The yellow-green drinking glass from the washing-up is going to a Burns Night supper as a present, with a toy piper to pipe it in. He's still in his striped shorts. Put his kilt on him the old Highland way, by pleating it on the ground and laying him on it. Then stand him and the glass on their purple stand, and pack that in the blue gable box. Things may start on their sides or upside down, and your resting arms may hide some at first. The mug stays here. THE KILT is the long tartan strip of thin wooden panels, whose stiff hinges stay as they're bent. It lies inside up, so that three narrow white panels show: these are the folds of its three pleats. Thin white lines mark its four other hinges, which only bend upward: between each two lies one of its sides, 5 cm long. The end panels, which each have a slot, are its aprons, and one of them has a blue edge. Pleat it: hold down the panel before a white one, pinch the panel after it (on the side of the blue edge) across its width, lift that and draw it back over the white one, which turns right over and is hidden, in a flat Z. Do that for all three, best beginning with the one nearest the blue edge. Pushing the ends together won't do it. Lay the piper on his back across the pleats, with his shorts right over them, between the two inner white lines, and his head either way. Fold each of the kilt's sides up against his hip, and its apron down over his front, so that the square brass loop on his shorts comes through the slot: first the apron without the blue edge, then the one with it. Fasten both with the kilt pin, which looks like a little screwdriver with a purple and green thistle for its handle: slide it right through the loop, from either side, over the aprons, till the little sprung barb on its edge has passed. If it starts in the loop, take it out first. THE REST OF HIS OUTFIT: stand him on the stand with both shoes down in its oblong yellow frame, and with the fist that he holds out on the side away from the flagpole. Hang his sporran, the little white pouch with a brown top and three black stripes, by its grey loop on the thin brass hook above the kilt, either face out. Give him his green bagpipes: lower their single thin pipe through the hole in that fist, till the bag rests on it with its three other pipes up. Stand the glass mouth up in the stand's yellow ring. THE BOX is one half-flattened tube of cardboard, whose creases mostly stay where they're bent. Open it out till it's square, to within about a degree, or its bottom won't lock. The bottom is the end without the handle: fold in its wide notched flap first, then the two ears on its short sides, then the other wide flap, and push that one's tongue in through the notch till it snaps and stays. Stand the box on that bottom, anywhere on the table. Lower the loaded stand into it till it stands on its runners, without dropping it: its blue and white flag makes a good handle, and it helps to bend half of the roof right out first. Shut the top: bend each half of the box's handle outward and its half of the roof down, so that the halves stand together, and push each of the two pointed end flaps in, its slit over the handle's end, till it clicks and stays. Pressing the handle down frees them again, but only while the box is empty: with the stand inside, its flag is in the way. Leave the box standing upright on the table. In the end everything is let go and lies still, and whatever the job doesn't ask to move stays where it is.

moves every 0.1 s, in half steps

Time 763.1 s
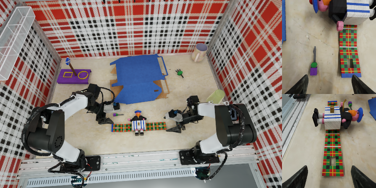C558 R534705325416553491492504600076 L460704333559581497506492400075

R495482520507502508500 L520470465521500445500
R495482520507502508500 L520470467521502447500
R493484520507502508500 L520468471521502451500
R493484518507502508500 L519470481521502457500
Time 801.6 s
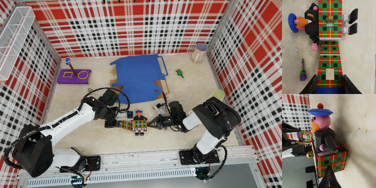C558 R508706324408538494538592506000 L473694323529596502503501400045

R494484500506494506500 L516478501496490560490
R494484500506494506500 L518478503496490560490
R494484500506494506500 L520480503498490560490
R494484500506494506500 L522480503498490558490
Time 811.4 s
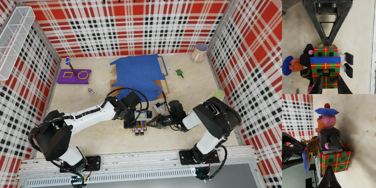C558 R508705324407536492535593510000 L496698322539592499507496400026

L534518506501500478500
L528516508501500480500
L521518509501498482500
L518518505501498486500
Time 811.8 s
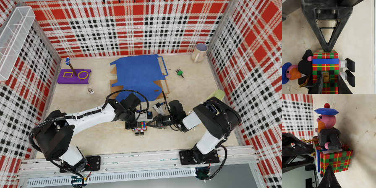C558 R508705324407536493535593509000 L498699323543590500506497400026

L516520505499498490500
L512520505499498492500
L508520502
L506516504502500498500
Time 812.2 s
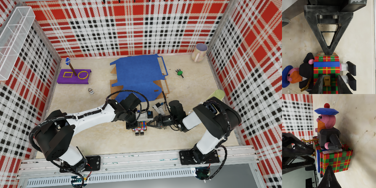C558 R508705324407536493535593509000 L499699323546589501506497400026

L503512508504500502500
L503512508
L501512508
L501512510
L501512510
L501512510
L501512510
L501512508
L501510508
L501510508
L501510510
L501510510
L501510508
L500510508
L500510508
L496478500500502498500
L493444492498504494500
L487430489498504494500
L483418491500504492500
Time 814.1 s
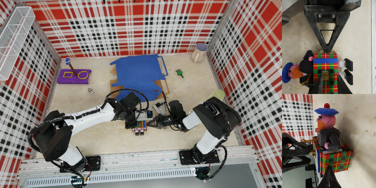C558 R508705324407536493535593509000 L498696323544590499506496400026

L460440502499504492514
L439472508496504496514
L423500513494506498508
L423514513494508498500
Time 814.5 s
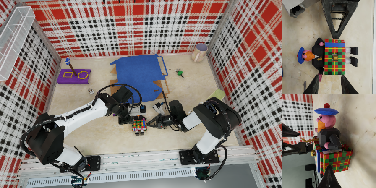C558 R508705324407536493535593509000 L488693327543590500509496401038

L425518511494510496500
L431514514496512494500
L436506524500512492500
L438502530502512492500
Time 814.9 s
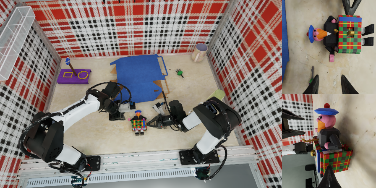C558 R508705324407536493535593509000 L475696334542591500510496401038

L442502532503512490500
L448502529500512492500
L458498523501512490500
L471494518503512490500
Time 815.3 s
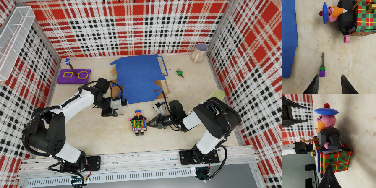C558 R508705324407536493535593509000 L464699340542591500509496400038

L479492513503512490500
L485492509501510490500
L489490509501508490500
L492490505501506490500
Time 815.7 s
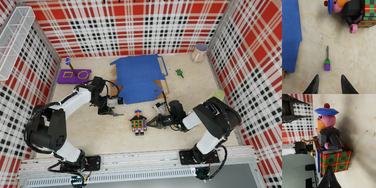C558 R508705324407536493535593509000 L460700343542591500507497400038

L498488502501506490500
L506486498499506490500
L510486497499504490500
L508490499500502492500
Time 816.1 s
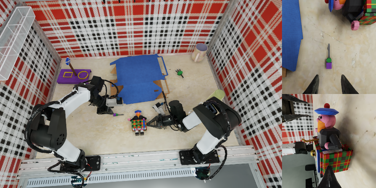C558 R508705324407536493535593509000 L459700343542591500505498400038

L504496498502502496500
L502500500502500498500
L500504502504500500500
L500504500
L500504498
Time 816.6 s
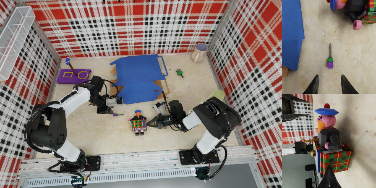C558 R508705324407536493535593510000 L459700344541591502506499400038

L500504494
L500504492
L500504492
L501504490
L501504490
L503502490
L503502490
L503504490
L501502490
L501504490
L501504490
L513522483494500494500
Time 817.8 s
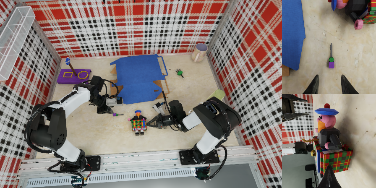C558 R508705324407536493535593510000 L459700344541591502506500400038

L523542477493500492500
L519556481492498498500
L515554491496498500500
L510534501502496500500
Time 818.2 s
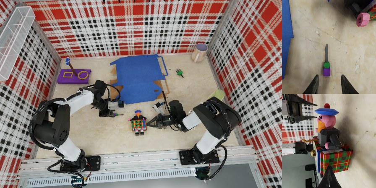C558 R508705324407536493535593510000 L460709342540592499506496400038

L510528503
L512526501
L512524497
L510524495
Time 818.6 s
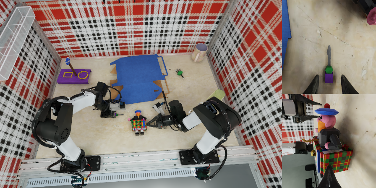C558 R508705324407536493535593510000 L460712343539592501507498400038

L510520495
L510518493
L508514493
L506508492
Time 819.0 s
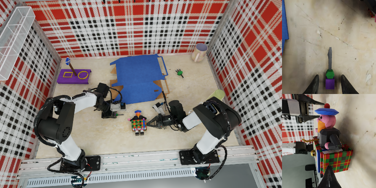C558 R508705324407536493535593510000 L461715344539592502507499400039

L508498497500500496500
L508490500500502494500
L508490500500502494500
L508490500500502494500
L510490501500502494500
L510490501500502494500
L510490501500502494500
L510490503500502494500
L510490501500502494500
L510490503500502494500
L510490501500502494500
L510490501500502494500
L508490500500502494500
L508490500500502494500
L510490501500502494500
L514486501503502490500
L518480501503502488500
L518480501503502488500
L518480499501502488500
L516480499501502488500
L516480499501502488500
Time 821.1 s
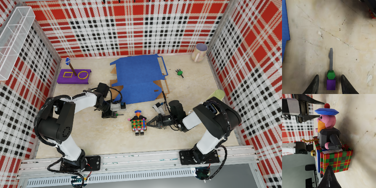C558 R508705324407536493535593510000 L461715344540592502507499400039

L512486501500502492500
L508490500502502494500
L508492500
L508492500
L508492499
L508492499
L506492498
L506492498
L506492498
L508492499
L508492499
L508492499
L508492499
L508492499
L506492498
L504494498
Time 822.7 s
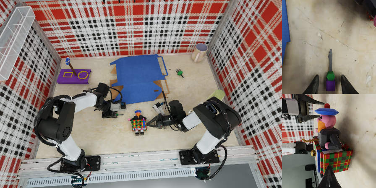C558 R508705324407536493535593510000 L462714344541591501506499400039

L502494500
L502494500
L502496498
L502496498
L500496500
L500496500
L500496498
L502496498
L502496498
L500496498
L500496498500498500461
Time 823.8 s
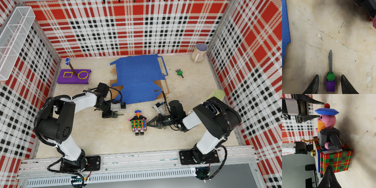C558 R508705324407536493535593510000 L462714344541591502506499400028

L500496498500500500461
L500496500500500500483
L500496500500498500488
L500496500500498500488
L500496500500498500488
L500496500
L500496500
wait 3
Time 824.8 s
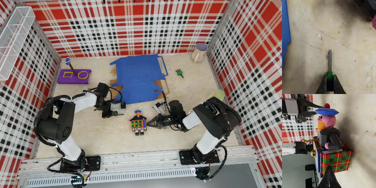C558 R508705324407536493535593510000 L462714344542591502506499400013

hold
hold
hold
hold
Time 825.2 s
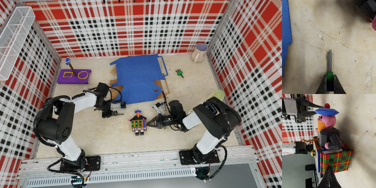C558 R508705324407536493535593510000 L462714344542591502507499400013

L502468496
L504436492498502500490
L513412481500500502490
L522404471
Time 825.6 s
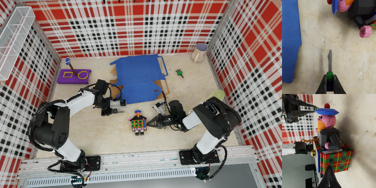C558 R508705324407536493535593510000 L464704344543590505507502400013

L528434440494500506490
L525464419485498509490
L514490433485496509490
L512498439487494509490
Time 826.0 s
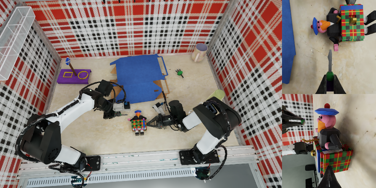C558 R508705324407536493535593510000 L470695334544590502504500400013

L513502445491492509490
L517500451493494510490
L518506461498494506490
L514516475500492504490
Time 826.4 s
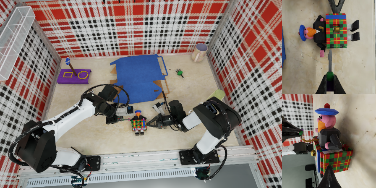C558 R508705324407536493535593510000 L475693326543590500505498400013

L511524481502494504490
L513520491504494502490
L512514499506496502490
L512512503508496500490
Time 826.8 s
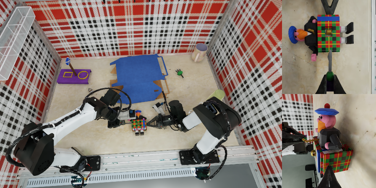C558 R508705324407536493535593510000 L477695322543590500506497400013

L512512501508496500490
L508512502506496502490
L504510506506496502490
L499510510506498502490
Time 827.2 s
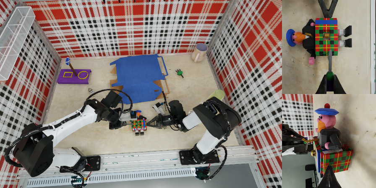C558 R508705324407536493535593510000 L479695321544590501507497400012

L499506512
L499502510504500502490
L499502510
L499502510
L499502510
L499502510
L499502510
L501502510
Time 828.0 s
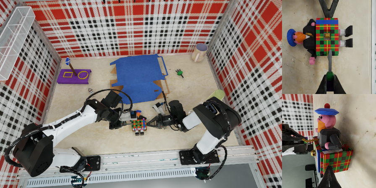C558 R508705324407536493535593510000 L479695322544590501507498400012

L501500508
L501500508
L503500508
L503500508
L504500506
L504500506
L504500506
L504500506
L504500506
L504500506
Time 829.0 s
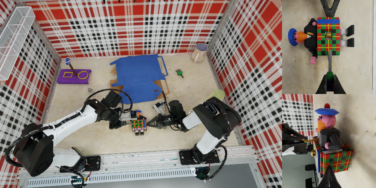C558 R508705324407536493535593510000 L478695322543590502507499400012

L502500506
hold
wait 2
L508512495496500498490
L515524487492500496490
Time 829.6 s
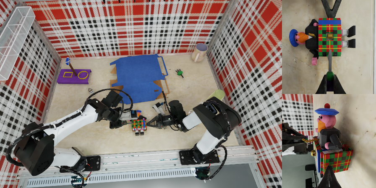C558 R508705324407536493535593510000 L479696323543590502507499400012

L517530487492498494490
L517532483492496494490
L515528481490496493490
L517524483490496495490
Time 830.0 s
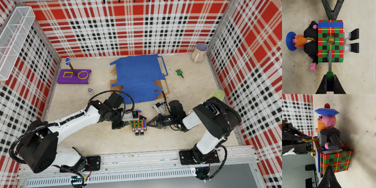C558 R508705324407536493535593510000 L481699323545589503508499400012

L517514491494496496490
L512508495496496498490
L510506499498496500490
L508504502500496502490
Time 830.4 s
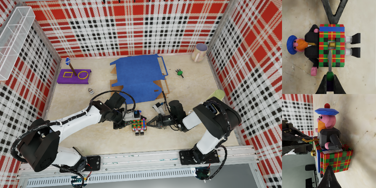C558 R508705324407536493535593510000 L483699324546589504509499400012

L508504504
L506504504
L504504502
L498504496
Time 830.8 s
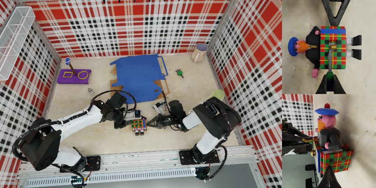C558 R508705324407536493535593510000 L484699325546589504509500400012

L495506490498498500490
L495506490
L495506490
L495506490
L493506488
L495506488
L495506490
